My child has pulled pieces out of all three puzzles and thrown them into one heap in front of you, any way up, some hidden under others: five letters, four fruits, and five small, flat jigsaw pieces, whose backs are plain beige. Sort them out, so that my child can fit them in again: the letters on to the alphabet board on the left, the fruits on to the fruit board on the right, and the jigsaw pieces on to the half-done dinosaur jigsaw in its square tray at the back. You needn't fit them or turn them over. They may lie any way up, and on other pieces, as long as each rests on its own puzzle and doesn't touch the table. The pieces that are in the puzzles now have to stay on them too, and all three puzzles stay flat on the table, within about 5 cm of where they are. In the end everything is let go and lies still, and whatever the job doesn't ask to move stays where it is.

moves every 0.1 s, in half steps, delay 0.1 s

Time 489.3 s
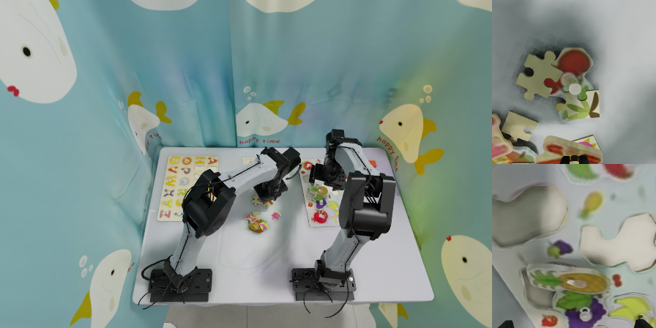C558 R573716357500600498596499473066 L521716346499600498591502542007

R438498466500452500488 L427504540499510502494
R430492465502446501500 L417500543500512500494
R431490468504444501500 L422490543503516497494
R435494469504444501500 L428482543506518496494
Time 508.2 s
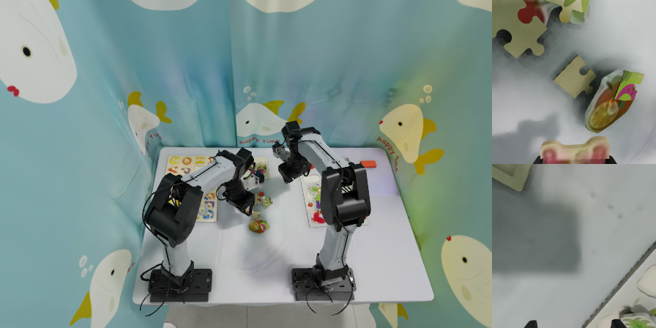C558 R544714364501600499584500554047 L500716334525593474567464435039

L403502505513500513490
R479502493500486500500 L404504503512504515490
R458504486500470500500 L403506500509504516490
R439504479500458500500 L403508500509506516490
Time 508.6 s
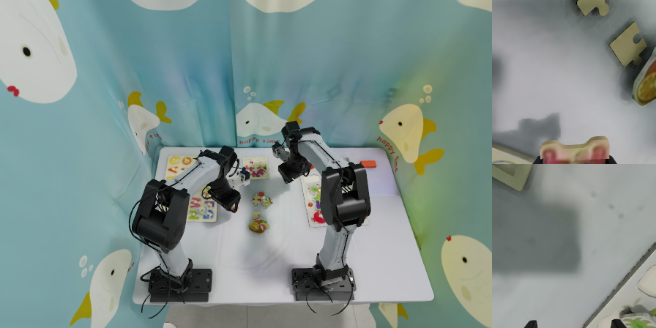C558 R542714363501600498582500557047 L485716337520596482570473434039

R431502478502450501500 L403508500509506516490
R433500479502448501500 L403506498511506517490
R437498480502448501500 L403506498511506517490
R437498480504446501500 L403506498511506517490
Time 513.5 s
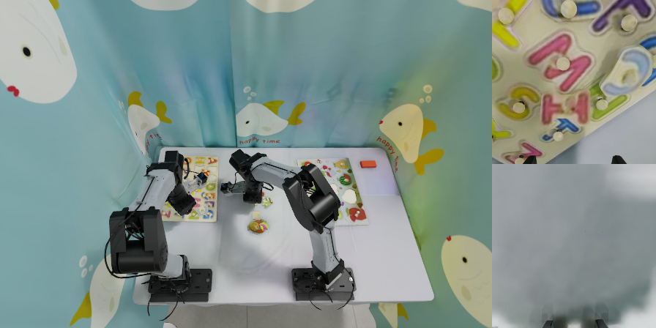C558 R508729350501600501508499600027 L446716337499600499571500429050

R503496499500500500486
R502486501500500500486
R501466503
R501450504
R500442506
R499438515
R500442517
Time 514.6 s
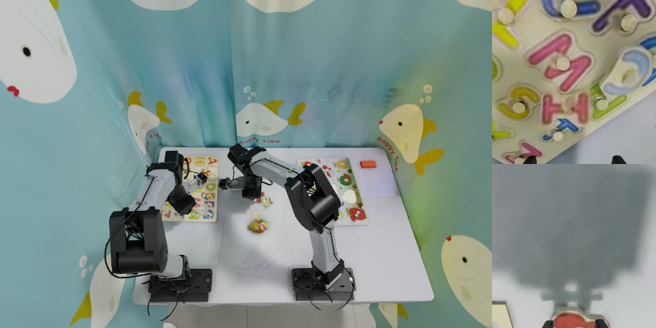C558 R508722352502600500507500600027 L446716337499600499571500429050

R505454516
R503456516
R504464512
R504470508
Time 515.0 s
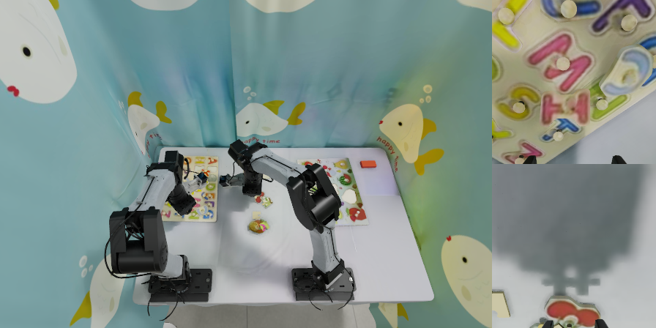C558 R508720353502600500507500600027 L446716337499600499571500429050

R504474508
R504474508
R502474507
R502476507
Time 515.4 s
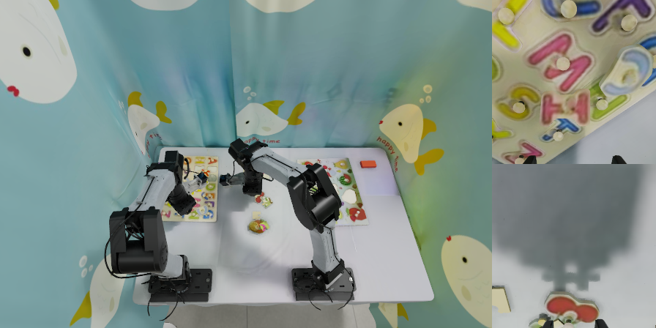C558 R508719354502600500507500600027 L446716337499600499571500429050

R501482504
R501486503
R499488502
R497490503
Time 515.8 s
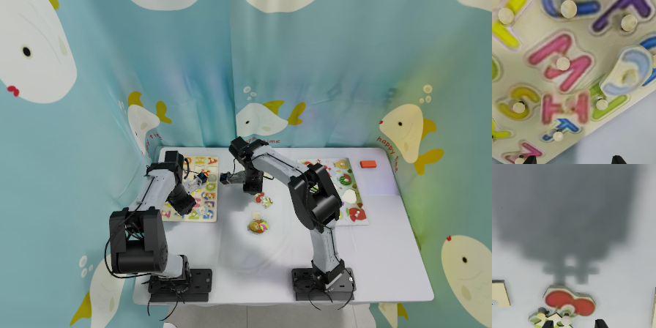C558 R508717354502600500507500600027 L446716337499600499571500429050

R497492503
hold
hold
hold
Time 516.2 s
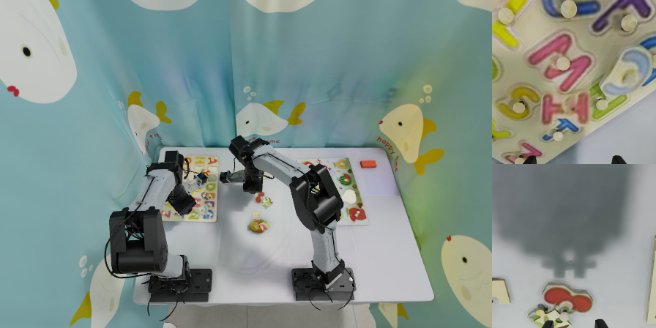C558 R508717354501600501507499600027 L446716337499600499571500429050

hold
R498502525500512500490
R493502551500524500490
R492506573498536499490
R495524575492542497490
R502538562487544495490
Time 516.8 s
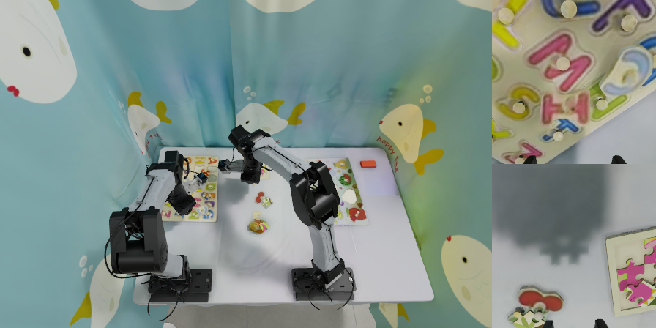C558 R505713368498600506521495598027 L446716337499600499571500429050

R502538556485544495490
R499538557487546495490
R498544556487546495490
R502566543486546497490
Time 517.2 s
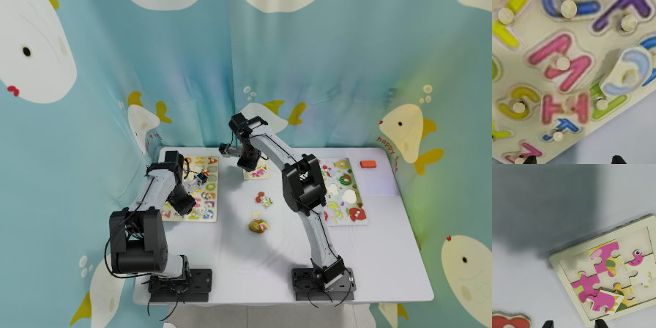C558 R504713379498600506538495592027 L446716337499600499571500429050

R505586529484546497490
R506586508484536497505
R502576501488524498500
R497558497492514499500
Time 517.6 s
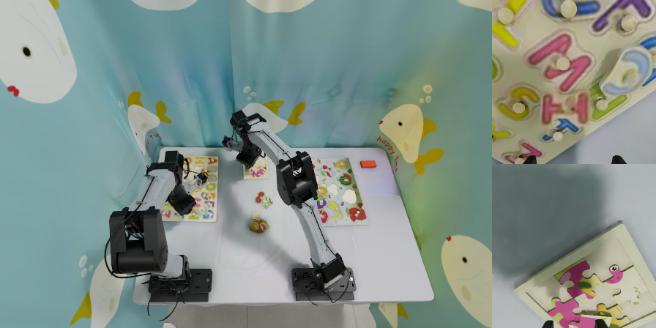C558 R505721384501600502553498585027 L446716337499600499571500429050

R495550496494508500500
R496550494492506499500
R498548493492506499500
R498548493492506499514
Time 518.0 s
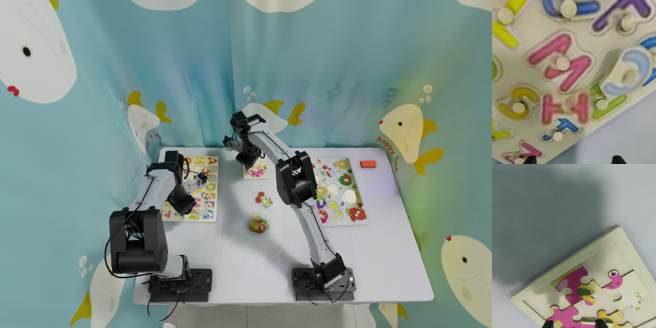C558 R505721384500600503554497584029 L446716337499600499571500429050

R498548493492506499511
R499536491490504499506
R499520491491504497500
R504484476494520498512
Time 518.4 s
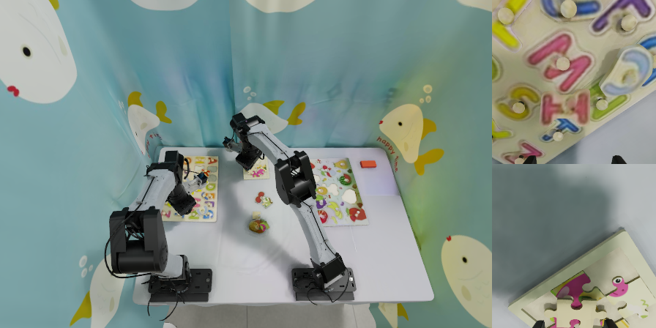C558 R505725383501600500556500583040 L446716337499600499571500429050

R507448462497536501512
R513440439499548502507
R514434422501556503500
R505444417505558504500
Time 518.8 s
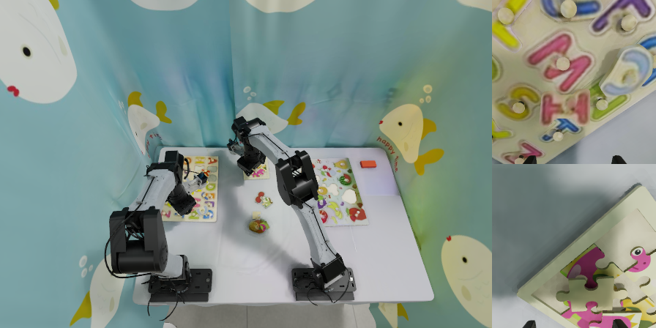C558 R509722375504600495571501571049 L446716337499600499571500429050

R494458420509560505500
R491474421509560505500
R493480422509562505500
R496480427511562506500
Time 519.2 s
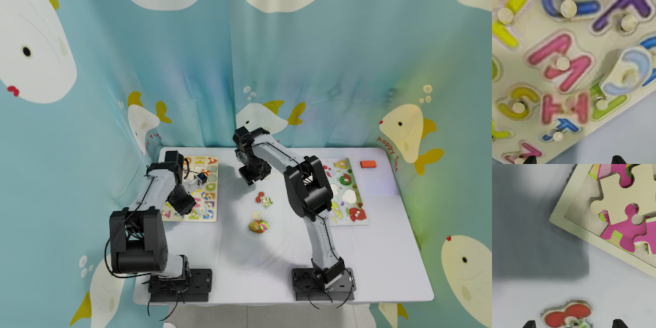C558 R510719359504600494587500549049 L446716337499600499571500429050

R496476427511562506500
R494476432511560506500
R493478440511554506500
R494482451509546505500
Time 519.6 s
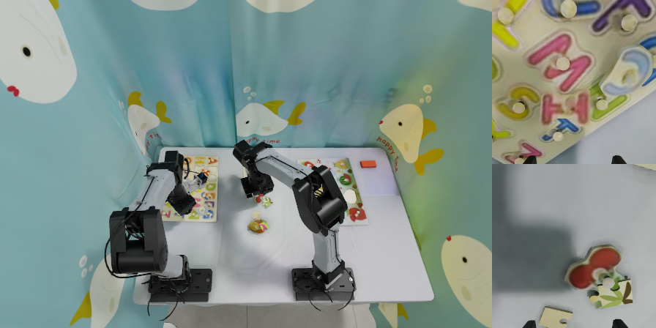C558 R511718346502600495597499524049 L446716337499600499571500429050

R495486473509534503500
R495486479508528503500
R496488482508524503500
R498486476506522502500
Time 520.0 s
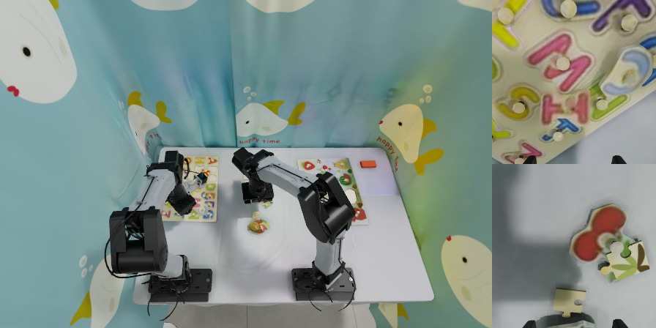C558 R511718341502600495600499508049 L446716337499600499571500429050

R499484478508518503500
R498484482508516503500
R500486483506514502500
R499486485506514502500
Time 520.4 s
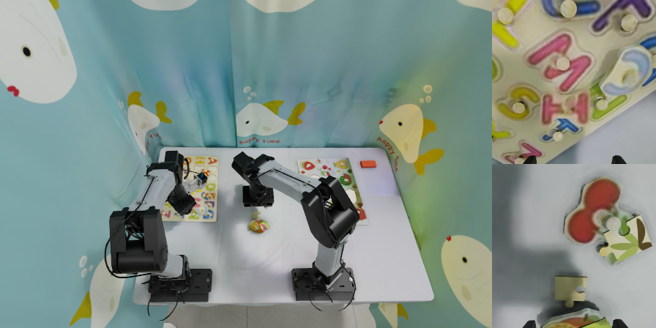C558 R511717338501600496600499500049 L446716337499600499571500429050

R500488483506512502500
R498488487506508502500
R496488492505506504500
R496488499505504504500
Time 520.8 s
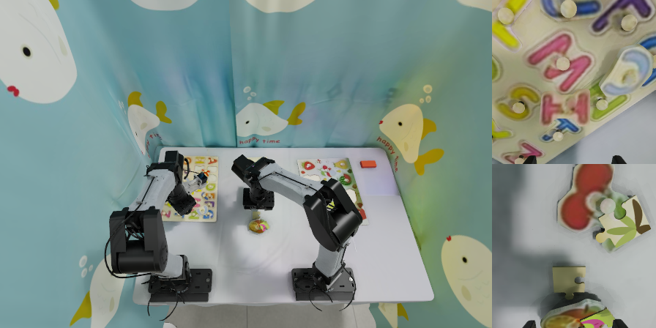C558 R511717336501600496600498495049 L446716337499600499571500429050

R498488499506502502500
R498488499506500502500
R498488499506500502500
R497488501
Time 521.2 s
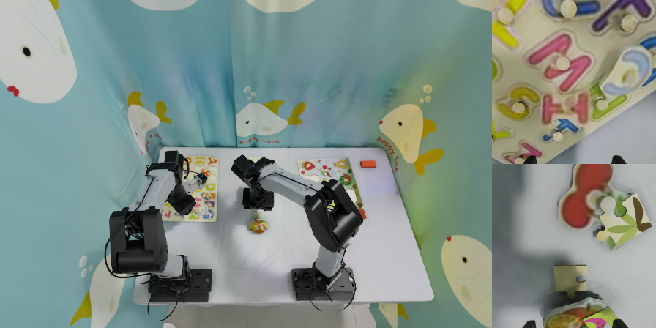C558 R511716336501600496600499494049 L446716337499600499571500429050

R499494502
hold
hold
hold
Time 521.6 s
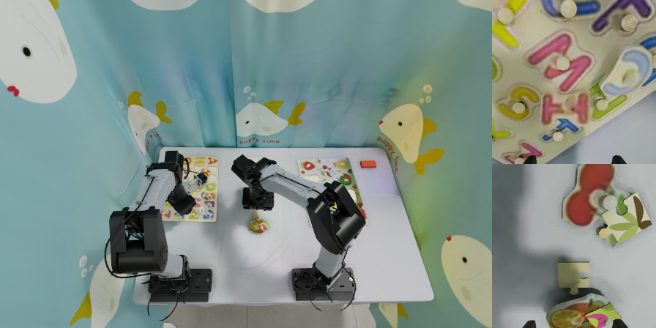C558 R511715336500600497600500494049 L446716337499600499571500429050

R502518501
R503536499
R503552497
R500560500
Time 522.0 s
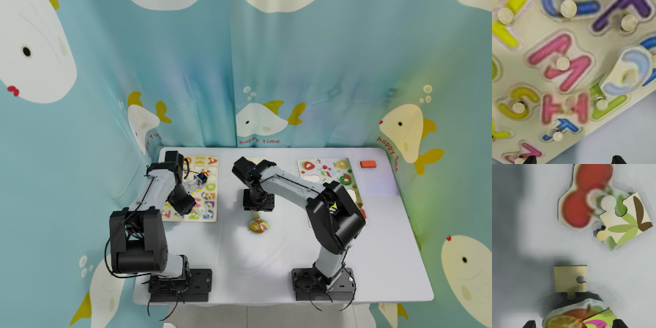C558 R512720335500600498600500494049 L446716337499600499571500429050

R496560505
R494562506
R494554506
R496544505
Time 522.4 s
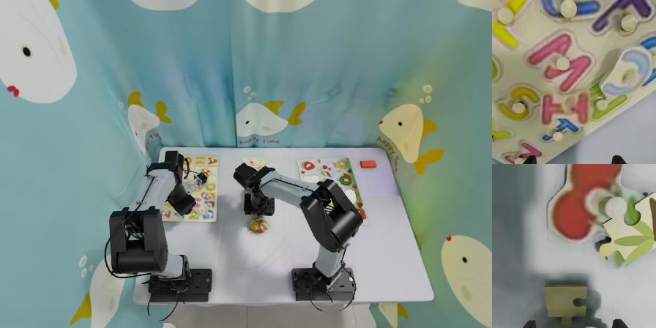C558 R512726335500600498600500495049 L446716337499600499571500429050

R496532505
R496524505
R499520504
R500518500
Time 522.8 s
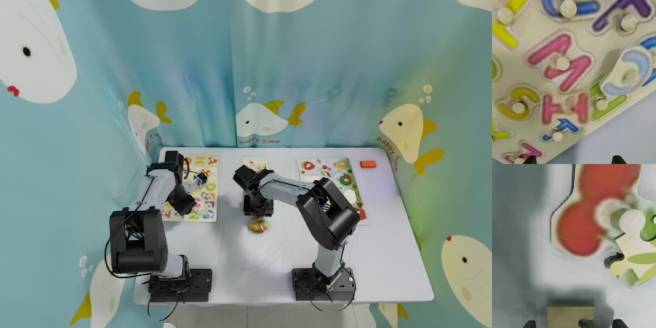C558 R511729335499600500600501495049 L446716337499600499571500429050

R503516499
R503516499
R503516497
R503512499
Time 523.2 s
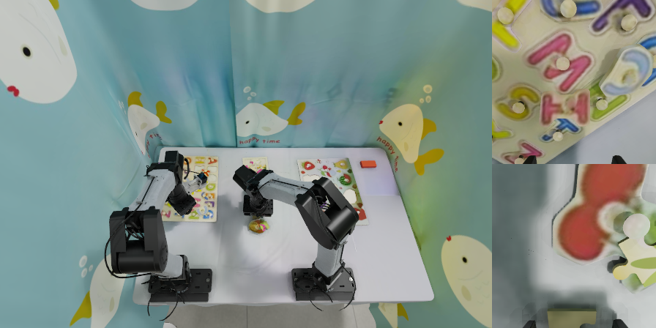C558 R511730335500600499600500495049 L446716337499600499571500429050

R500506500498500499463
R500506500498500499463
R500506500498500499480
R501508498498500499486
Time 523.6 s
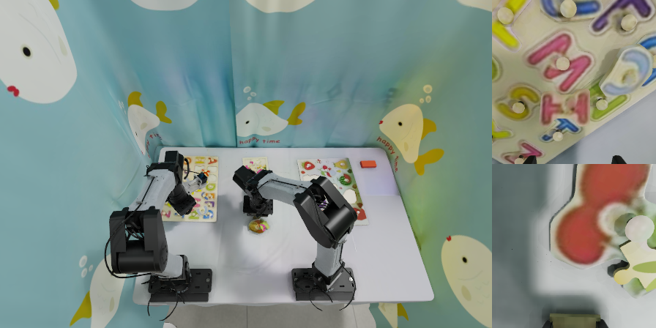C558 R511730335500600499600500495028 L446716337499600499571500429050

R501498509498500499486
R500486517498500499486
R500464523
R500440525
R503422533
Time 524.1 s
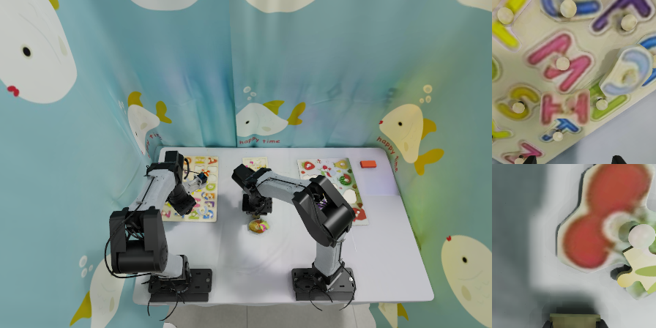C558 R510727338500600499600500494027 L446716337499600499571500429050

R507414536
R509434522
R513460506497496497490
R516484491493494496490
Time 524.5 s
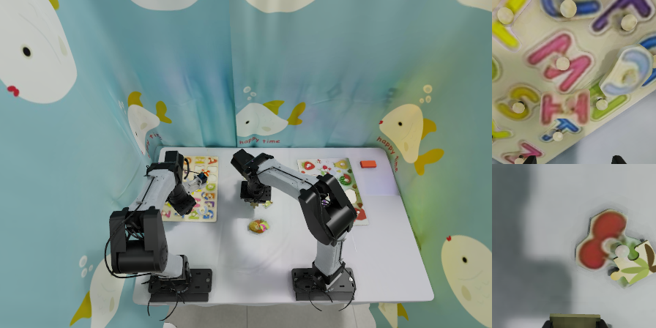C558 R509718344499600500600501493027 L446716337499600499571500429050

R513490492495496496490
R508488496
R506488500
R504488501
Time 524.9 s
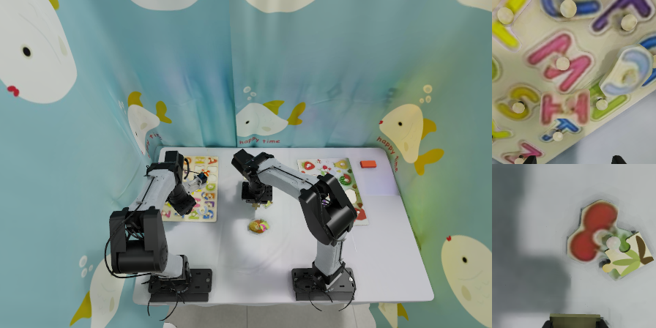C558 R511718342501600498600499494027 L446716337499600499571500429050

R501490504
R499492504
R499494504
R499494502
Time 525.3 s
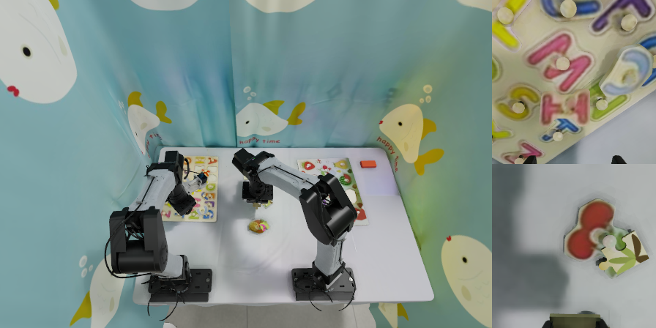C558 R511717342501600497600499495027 L446716337499600499571500429050

R499496502
R497496501
R497496501
R497496501
R497496501
R497496501
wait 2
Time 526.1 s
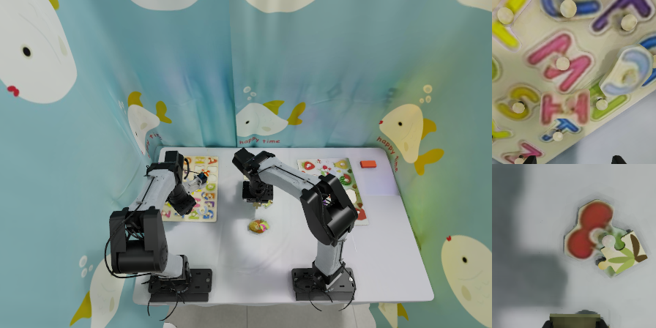C558 R511717343501600498600499495027 L446716337499600499571500429050

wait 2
R499500527500484500490
R501500553500470500490
R502504573498458499490
R509520573494450494490
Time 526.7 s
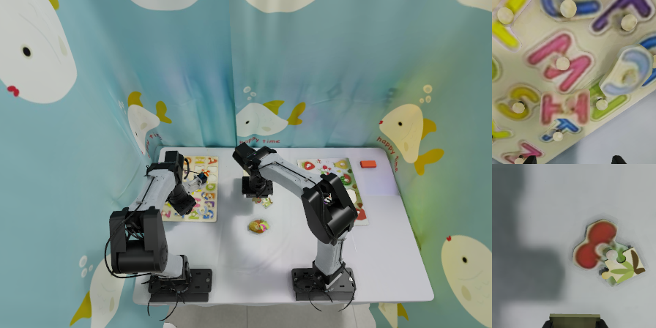C558 R510713351497600502600503503027 L446716337499600499571500429050

R512530563491444490490
R511528561491440490490
R510526563491440490490
R511524565491440490490
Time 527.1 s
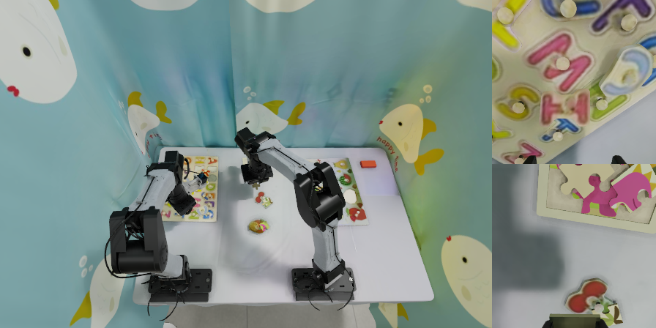C558 R510713366498600503595501531027 L446716337499600499571500429050

R512528563490440492490
R513530560488440492490
R514532558486440491490
R512532557486440491490
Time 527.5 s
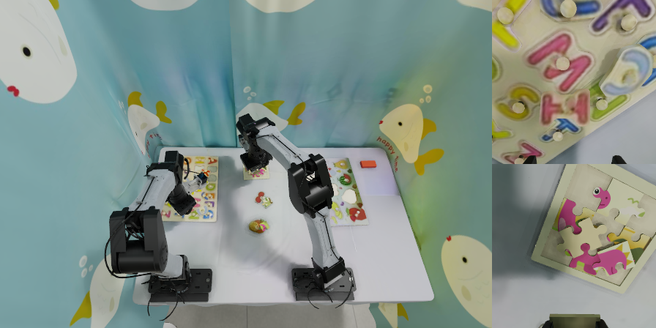C558 R510713379498600504584499554027 L446716337499600499571500429050

R513538553486440491490
R515544549484440490490
R514566539487442489490
R514584528488442492490
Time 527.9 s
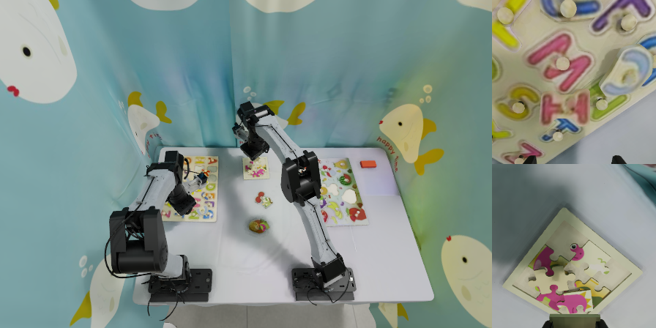C558 R510714391499600506569497572027 L446716337499600499571500429050

R516586501486456491505
R510576497487472494500
R506562496489484496500
R502560494485490495500
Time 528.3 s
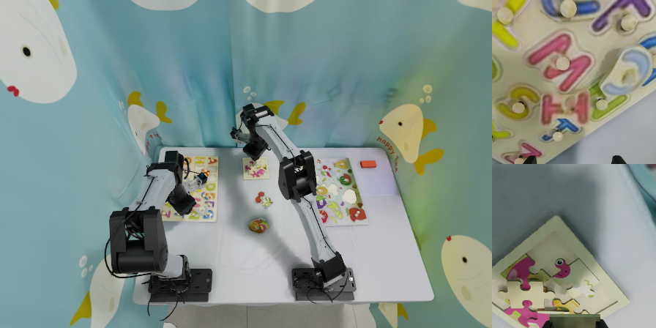C558 R512719392501600504556497583027 L446716337499600499571500429050

R502558494485494495500
R503550492487496495500
R508542484487498495514
R508534484487498495511
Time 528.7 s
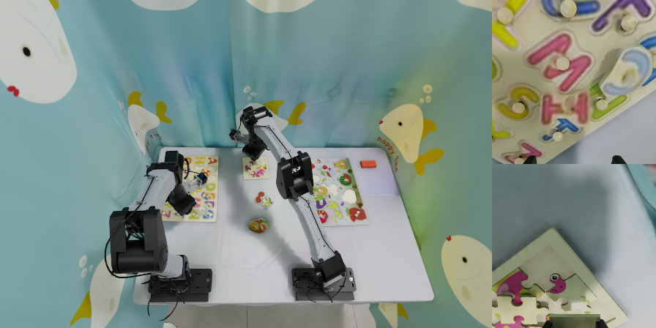C558 R511722393501600502555497584035 L446716337499600499571500429050

R507524486489498496506
R507512486489498496500
R510494470491508497518
R516476453491520497519
